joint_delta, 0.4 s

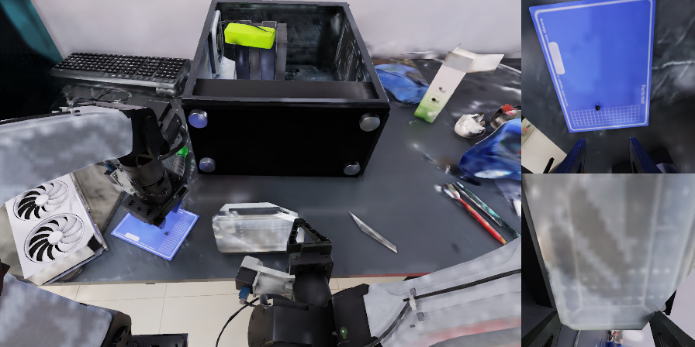R joints 88 72 13 -6 75 -25, 170 -69 85, 97 7 -24, 24 0 97, 79. L joints -13 85 53 -57 -2 -72, 238 183 63, 3 3 -100, 87 -50 2, 41. Camera -67 10 564, 63 -3 -77, -3 -100 1

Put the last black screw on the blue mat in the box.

R500500500500500500491 L511510461535487491501
